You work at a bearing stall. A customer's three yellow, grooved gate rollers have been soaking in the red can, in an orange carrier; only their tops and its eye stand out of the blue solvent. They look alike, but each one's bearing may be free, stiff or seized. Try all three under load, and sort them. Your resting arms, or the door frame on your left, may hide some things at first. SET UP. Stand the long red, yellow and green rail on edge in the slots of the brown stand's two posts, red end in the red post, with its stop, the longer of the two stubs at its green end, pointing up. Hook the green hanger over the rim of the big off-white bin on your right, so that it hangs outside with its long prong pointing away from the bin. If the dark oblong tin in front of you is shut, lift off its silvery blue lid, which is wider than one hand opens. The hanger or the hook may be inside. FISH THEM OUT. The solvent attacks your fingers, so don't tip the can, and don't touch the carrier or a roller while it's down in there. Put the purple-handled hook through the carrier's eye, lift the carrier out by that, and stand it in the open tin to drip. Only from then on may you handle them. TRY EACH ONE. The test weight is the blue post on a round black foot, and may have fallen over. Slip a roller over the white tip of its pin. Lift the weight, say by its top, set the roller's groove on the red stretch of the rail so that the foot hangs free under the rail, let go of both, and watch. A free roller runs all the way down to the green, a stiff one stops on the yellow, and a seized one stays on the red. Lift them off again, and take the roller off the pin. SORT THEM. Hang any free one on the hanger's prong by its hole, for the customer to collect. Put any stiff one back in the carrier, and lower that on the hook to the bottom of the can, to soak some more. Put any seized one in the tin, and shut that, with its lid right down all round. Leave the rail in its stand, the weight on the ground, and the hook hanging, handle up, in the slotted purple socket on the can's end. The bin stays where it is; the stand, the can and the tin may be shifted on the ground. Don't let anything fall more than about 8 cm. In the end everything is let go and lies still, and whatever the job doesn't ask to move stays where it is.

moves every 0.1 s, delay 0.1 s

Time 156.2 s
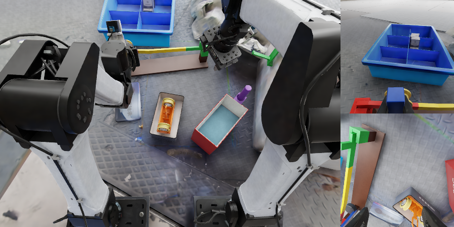C567 R531619345489597523548526416066 L460620364485522596599501515016

hold
L501497501501499500490
L501493500502499499490
L500490500503498499490
L499487500504498498490
L499487500504498498490
L500487500504498499490
L500487500504498499490
L499487500504499499490
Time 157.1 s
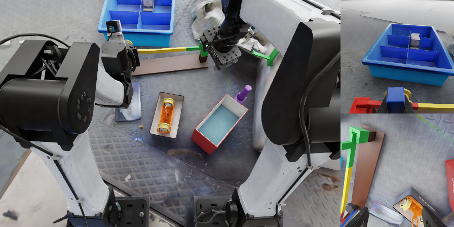C567 R531619345489597523548526416066 L460620364485522596599501516016

L499488500503499499490
L499488500503499499490
L499488500503499499490
L499488500503499500490
L499488500503499500490
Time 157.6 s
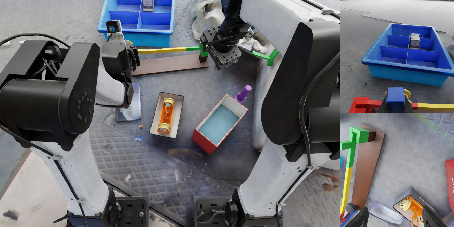C567 R531619345489597523548526416066 L460620364484522596599500516016

L499489500503499500490
L500492500
L501496500
hold
hold
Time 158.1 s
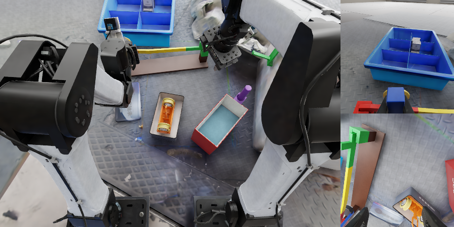C567 R531619345489597523548526416066 L460617365483519597598500517016

hold
hold
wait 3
L500505500
L500507500498500500490
L500511500
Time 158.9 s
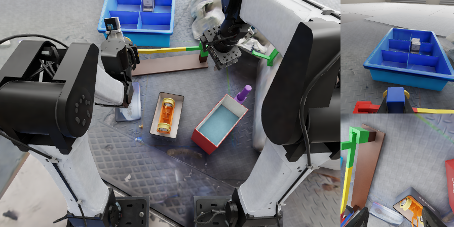C567 R531619345489597523548526416066 L460617365483518597599499517016

L500512499
L500514499496500500490
L500518499496500501490
L500518499495501501490
L500518499495501501490
L500518499495500501490
L500518499496500501490
L500518499496500501490
L500517499496500501490
L500513499496500500490
L500506499
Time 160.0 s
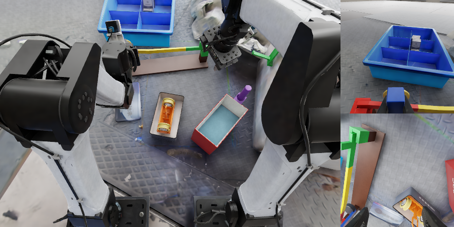C567 R531619345489597523548526416066 L460620364483521596599500517016

L500503500
L500503500
L500503500
L500503500
L500503500
L500503500
hold
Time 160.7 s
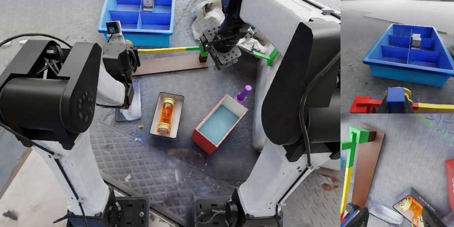C567 R531619345489597523548526416066 L460621364483522596599500517016

hold
hold
hold
hold
hold
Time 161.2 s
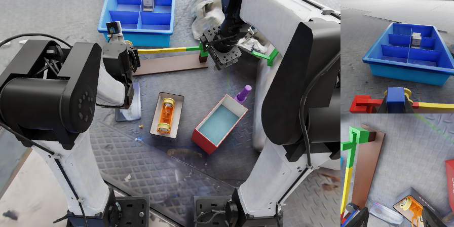C567 R531619345489597523548526416066 L460621364483522596599500517016

L500500500500500500529
L500500500500500500529
L500500500500500500523
L500506497
L500508497
L500508497
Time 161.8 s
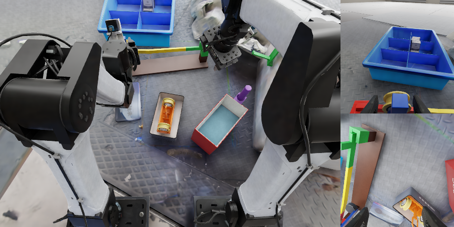C567 R531619345489597523548526416066 L460619365483519597599499517044

L502497484499500500500
L505486471500500500500
L511481463499501500500
L514475468
L513482475500500499500
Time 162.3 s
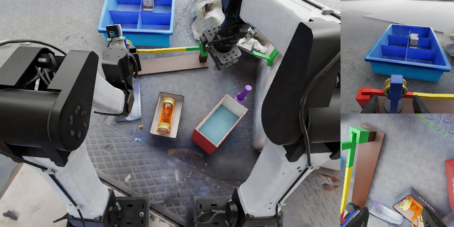C567 R531619345489597523548526416066 L463616357485520597599500516044

L512494480497499500500
L510500485495498500500
L509500488496498500500
L506500489496498500500
L504501490497498500500
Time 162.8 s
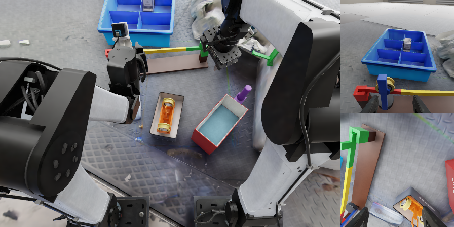C567 R531619345489597523548526416066 L469610352486519597599500515044

L503501490497498500500
L504501491497499500500
L504501491497499500500
L503500492
L501502493
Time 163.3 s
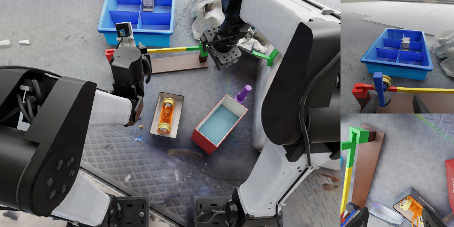C567 R531619345489597523548526416066 L472608350485520597599500515044

L499504494
L498504494
L498504494
L498504495
L498503495
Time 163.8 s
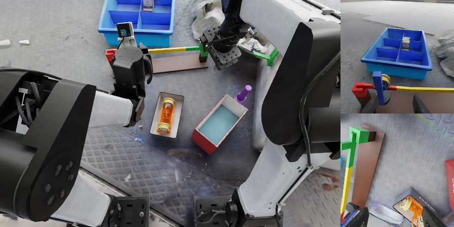C567 R531619345489597523548526416066 L472609349485521597599500516044

L499502496
L499501498
hold
hold
hold
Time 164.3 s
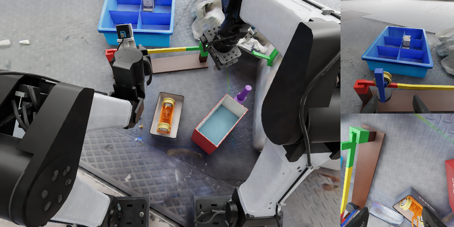C567 R531619345489597523548526416066 L472609349484522596599500516044

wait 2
L491509503501499501500
L484516505503499502500
L480521506503499502500
L480523506503499502500
L487513509504500502500
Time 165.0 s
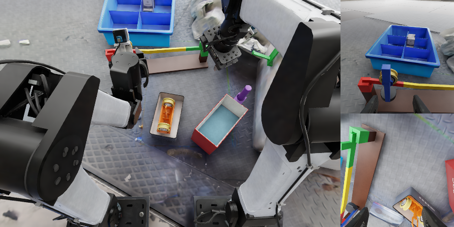C567 R531619345489597523548526416066 L467614349481522596598501519044

L493506512506501501500
L495504513505502501500
L496503513505501501500
L496500514505501501500
L496501513505501501500
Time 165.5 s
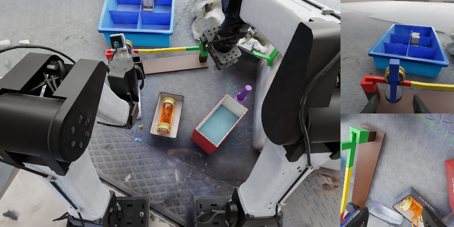C567 R531619345489597523548526416066 L464618351480520596598500520044

L495503513504501501500
L495504512504501501500
L497502510503501501500
L499501508503501501500
L499500506
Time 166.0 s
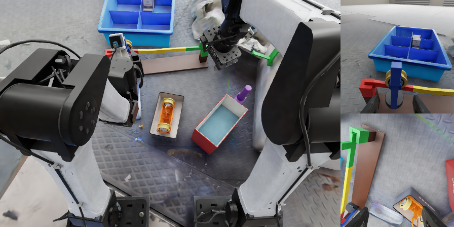C567 R531619345489597523548526416066 L463619353479517596598500521044

L499500506
L499502506
L499502505
L499502504
L499501502
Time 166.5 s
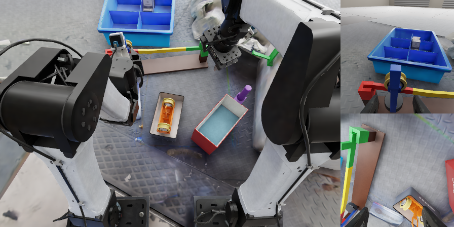C567 R531619345489597523548526416066 L463620354480516597598500521044

hold
hold
hold
hold
hold
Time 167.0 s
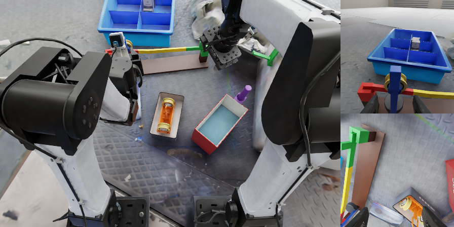C567 R531619345489597523548526416066 L463619355480515597598500520044

L498505511499501500500
L496509522498501500500
L496508526
L497507522498501500500
L499507514497501500500
L499509510496501500500
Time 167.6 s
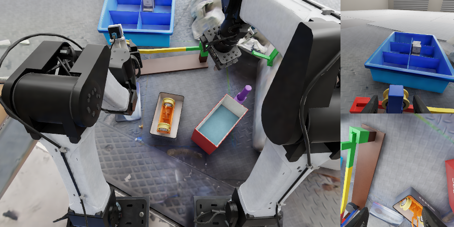C567 R531619345489597523548526416066 L461619363481512597598499520044

L499509504496500500500
L500509501496500500500
L501509499496500500500
L501508499497500500500
L501508499497500500500
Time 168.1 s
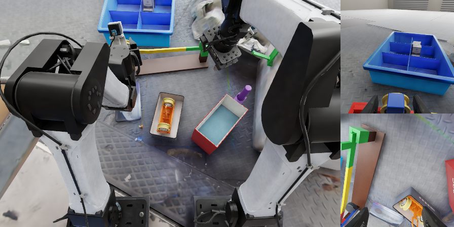C567 R531619345489597523548526416066 L460619365481513597598499519044

L500507499
L501506499498500500460
L501504499498500500460
L501502500499500500479
L501502500499500500485
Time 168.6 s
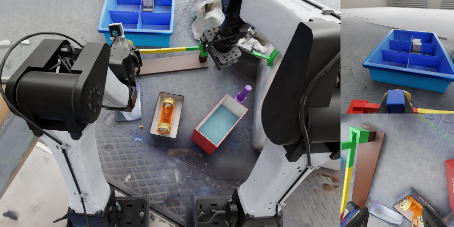C567 R531619345489597523548526416066 L461621365481515597598500519016

L501502500499500500485
L500501500499500500485
L500493500500501500490
L500484500500502500490
L500479500
L499474501500503500490
L499475501502503500490
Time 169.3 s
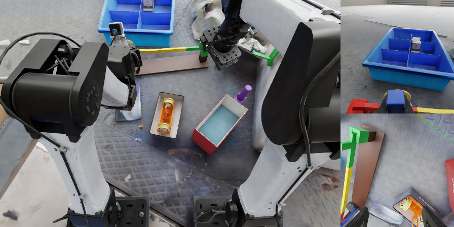C567 R531619345489597523548526416066 L461621365482518597598500518016

L498476501503502500490
L499476502505501500490
L499476501505501500490
L499476501506501500490
L499476501506501500490
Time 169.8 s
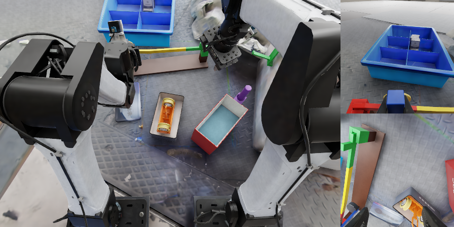C567 R531619345489597523548526416066 L461620365484521597599500516016

L499477501506500500490
L499478501507500500490
L499481502507500500490
L498483502507499500490
L498484503506499500490
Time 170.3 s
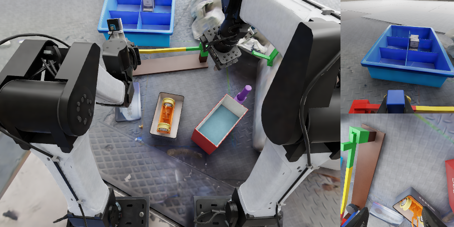C567 R531619345489597523548526416066 L461618365485521597599501515016

L499485502506499500490
L499487502505500500490
L500491502504500500490
L500496501
hold
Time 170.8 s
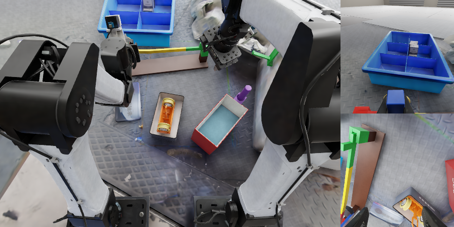C567 R531619345489597523548526416066 L461614366485516598599500516016

hold
L500502500
L500502500
L500502500
L500502500
L500502500
L500502500
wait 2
R487501492496502502500 L502499491
R474502484491503503500 L504496481500500501490
R462503476487504505500 L506492473501500502490
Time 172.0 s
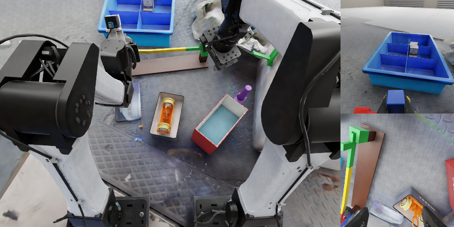C567 R530619345488597522547525415067 L461615364485516597599500516016

R467503479488504504500 L506488479503500502490
R468502480487505505500 L513484480505504501490
R467501480485507505500 L518484477505508501490
R466500481485507505500 L520487474504510501490
R462498479483507505500 L523488477504514501490
